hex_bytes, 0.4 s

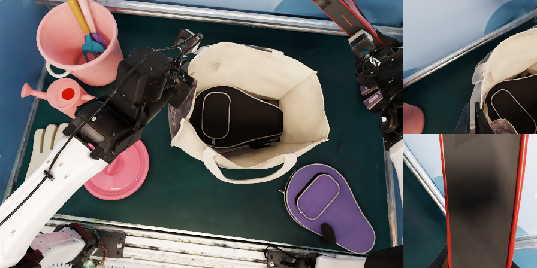R 390 516 349, -8 29 95, 58 -77 28, 41. L -34 504 283, 41 51 76, 80 19 -56, 8. Camera 803, 1 97 25, 100 -1 0

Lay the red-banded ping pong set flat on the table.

60166C9638127675F1FFF800800800800800800FFF
